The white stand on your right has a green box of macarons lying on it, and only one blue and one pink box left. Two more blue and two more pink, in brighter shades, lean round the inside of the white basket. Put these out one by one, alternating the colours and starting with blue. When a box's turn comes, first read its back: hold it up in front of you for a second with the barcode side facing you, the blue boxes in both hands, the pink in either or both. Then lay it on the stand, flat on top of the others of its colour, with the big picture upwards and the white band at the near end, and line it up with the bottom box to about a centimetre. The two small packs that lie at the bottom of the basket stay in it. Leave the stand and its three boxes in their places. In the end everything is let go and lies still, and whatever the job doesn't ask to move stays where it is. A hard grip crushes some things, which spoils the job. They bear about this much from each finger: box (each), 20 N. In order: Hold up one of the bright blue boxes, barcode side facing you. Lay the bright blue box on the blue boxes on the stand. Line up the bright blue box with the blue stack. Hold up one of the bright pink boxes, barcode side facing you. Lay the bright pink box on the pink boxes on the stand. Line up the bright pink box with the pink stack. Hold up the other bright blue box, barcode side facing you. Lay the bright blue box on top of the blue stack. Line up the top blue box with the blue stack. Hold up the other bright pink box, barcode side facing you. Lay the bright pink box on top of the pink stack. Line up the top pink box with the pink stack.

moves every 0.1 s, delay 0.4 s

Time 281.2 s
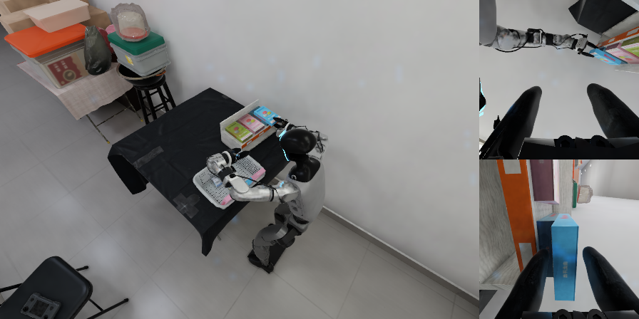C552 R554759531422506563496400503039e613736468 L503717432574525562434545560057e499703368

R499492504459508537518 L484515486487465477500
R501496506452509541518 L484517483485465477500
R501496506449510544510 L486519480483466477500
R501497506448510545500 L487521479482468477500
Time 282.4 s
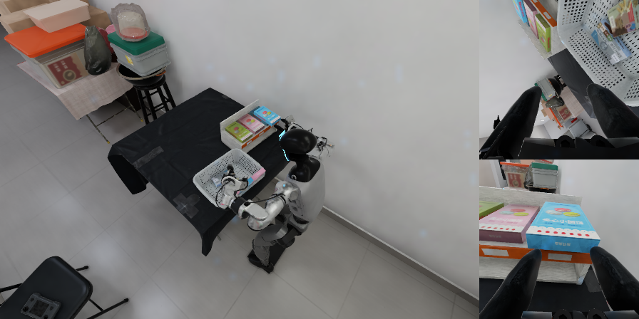C552 R558758531432514572572496569056e617742461 L484733411490550586475582449057e516702340

R492500509 L501521468481477467500
R494500506 L501520470483478468500
R496500502 L503516476487482472500
R497499501 L503513480490485476500
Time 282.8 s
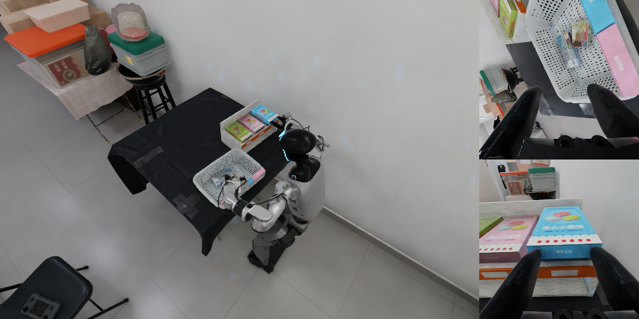C552 R553756536431514571572502569056e612744464 L483741400490574566520567428057e518701339

R504496495 L504510486493489483500
R510494489 L503508489495492487500
R514485484 L503506493497496492500
R513475483 L502505496498498496500
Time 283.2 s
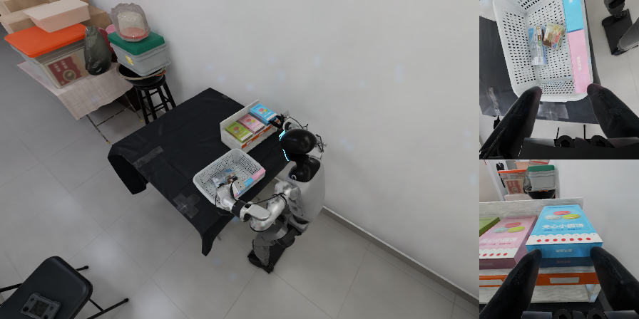C552 R552757537432515572573502569056e611743465 L483746392503586551554542427057e517701340

R509472486502499502500 L501504498
R504473490502499503500 L501504498
R501480495502500502500 L501504498
R500488498 L501504498
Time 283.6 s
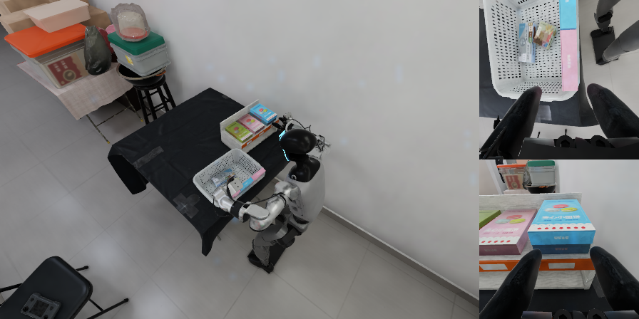C552 R558757533432518571572500569056e616742463 L484747390508587549562534429057e516701340

R499493500 L501502499
R499495500
R500496500
R499495500
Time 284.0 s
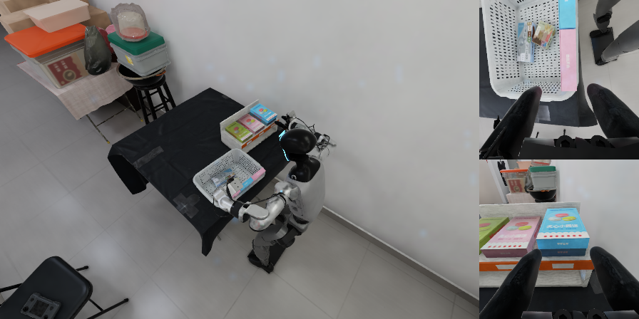C552 R559751530431516571572501569056e620739461 L484747389509587548563532429057e516701340

R500497500
hold
hold
hold
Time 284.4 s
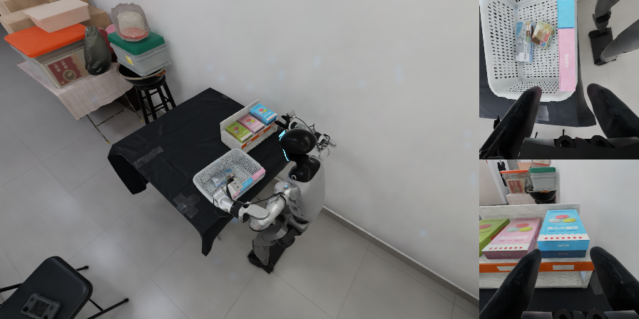C552 R559750530431515571572501569056e620739461 L484748389509588548563532429057e516701340

hold
L501510505
L502519510
L503528514499499499495
L503530515499498500495
L503528513499498500491
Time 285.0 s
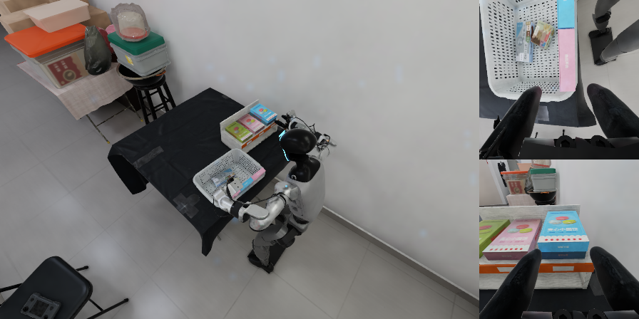C552 R559750530431515571572500569056e620739461 L484748390509587548563532429057e515702341

L502524511500498501491
L501518508500499500491
L501513505500499500491
L500507502499499500491
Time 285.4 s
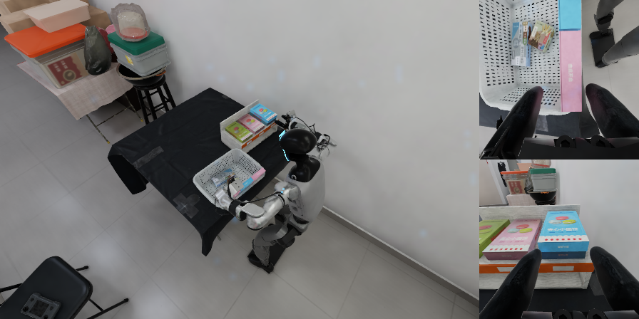C552 R559750530431515571572500569056e620739461 L486757395509587548564532430051e513703343

L499503500499499501491
L500502499499500501491
L500501499500500501491
L499500500500500500491
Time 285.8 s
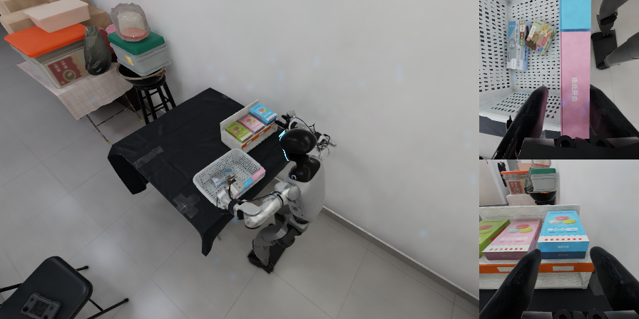C552 R559750530431515571572500569056e620739461 L486762398509587548565532431038e511704344

L499500499500500500491
L499500499500500500491
L499499500500500501491
L499499500500500501495
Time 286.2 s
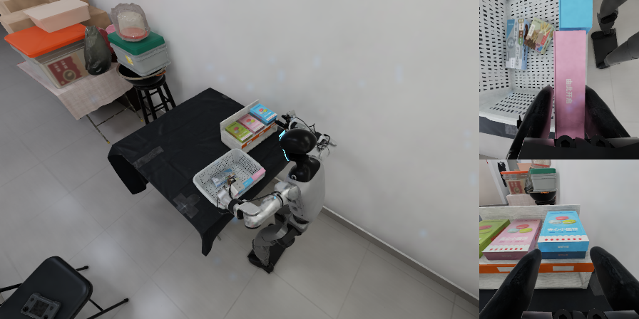C552 R559750530431515571572500569056e620739461 L486763398509587548565532431025e511704344

L499499500500500500495
L499499500500500500495
L499499500500500500506
hold
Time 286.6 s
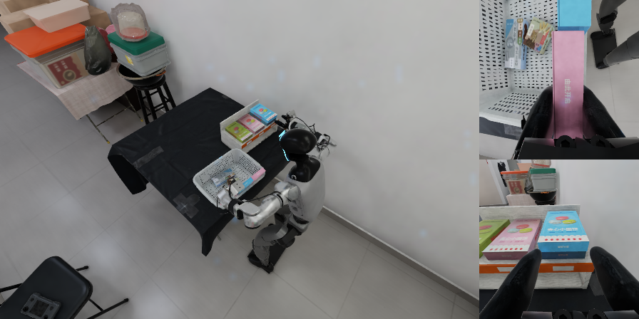C552 R559750530431515571572500569056e620739461 L486763398509588547565531430023e510705344

hold
R494499495498495503500 L495489502503498500500
R489497489496490506500 L491477503506496499500
R479493478493480511500 L491459512512493497500
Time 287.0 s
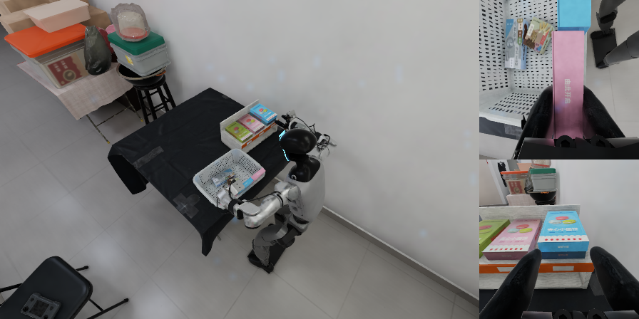C552 R559750530431515571572500569056e620739461 L486763398509588547565531430023e511704344

R473490469490473516500 L494446521517491496500
R470488460488468518500 L504444533520492490500
R470487454487465519500 L510448540520493484500
R472488448486462518500 L519455547520496475500
R474487446487461518500 L523458550520498470500
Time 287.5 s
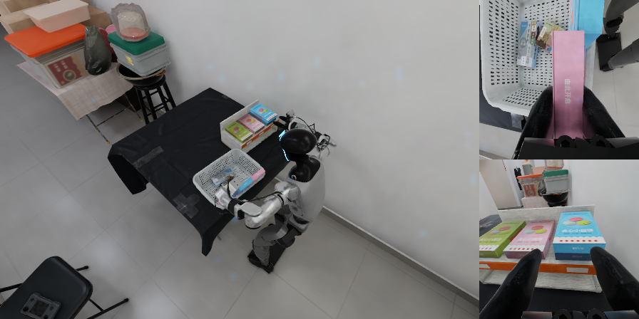C552 R553748524418511555556511582056e619739462 L483752400506582556569537438022e511703344

R479486444487461517500 L525462550518499464500
R482485443488461516500 L527464550517501460500
R486486444488462513500 L528467548515503457500
R488486446489462512500 L528468545514504457500
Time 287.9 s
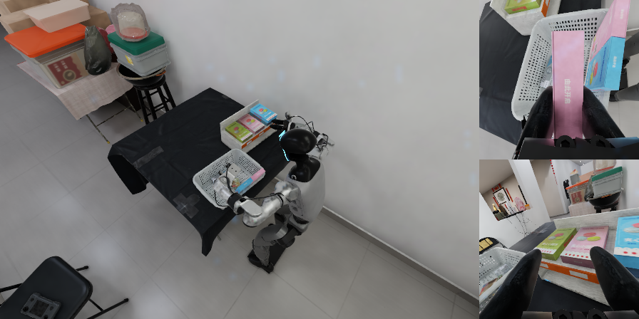C552 R543742507401496514512531594056e616740464 L487736415519565574582531451022e509704347

R491487450490465509500 L526470540511505459500
R494488454491467507500 L524473535509505461500e486519527
R497491462493473505500 L519477528506505467500e490519523
R498492470494478504500 L516477522506505473500
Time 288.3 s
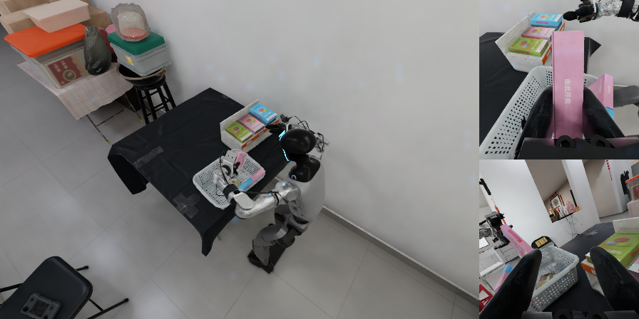C552 R537735489407478471464539585056e610741467 L497726432546536581588498452023e502707356

R499495479496484502500 L511478515505504482500
R499496485497488501500 L508485510504503487500
R499499491498493501500 L504490504503501493500
R499500495498497501500 L503492502502501496500
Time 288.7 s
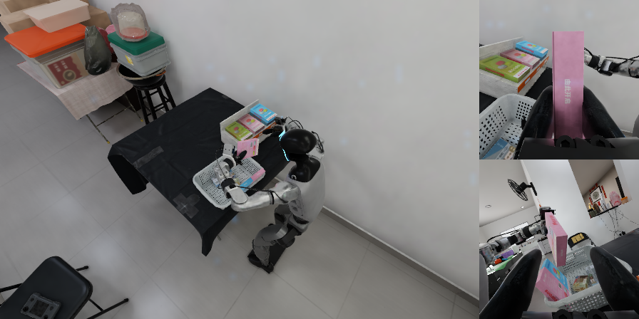C552 R535731475423468444436540565056e605741469 L504721443559510580578467446023e498712364

R499500498 L502494500
L503494500e500505500
R499499498 L503493500e500505500
R499499498 L503493501
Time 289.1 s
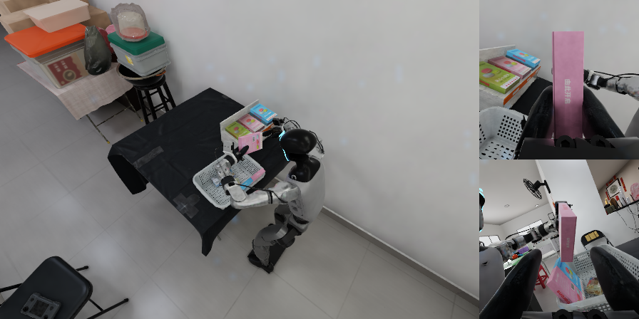C552 R535730472429466438430540559056e603741470 L505718446561502579573460445023e497714367

L502495501
L502498500
hold
hold
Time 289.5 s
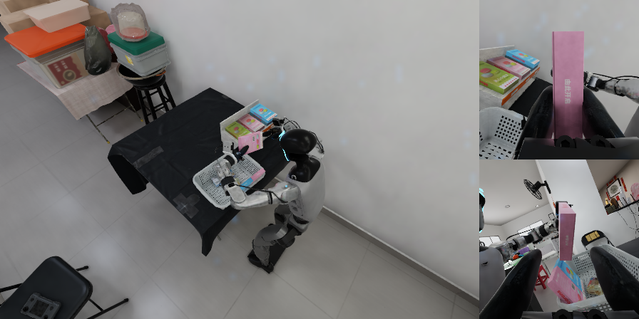C552 R535730472429466438429540558056e603742470 L505717445561501579572459445023e497715367

hold
hold
hold
hold
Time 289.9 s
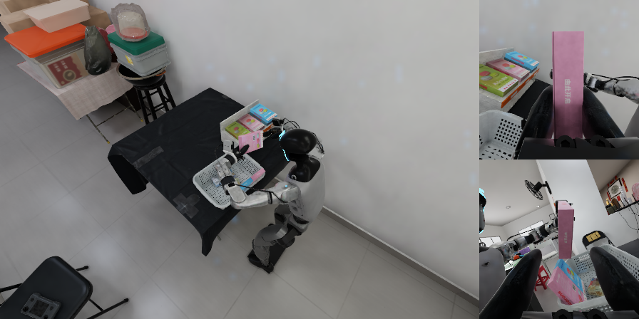C552 R535730472430465438429540558056e603742470 L506716446561500579572460444023e497715367

hold
hold
R493497493
R485495487
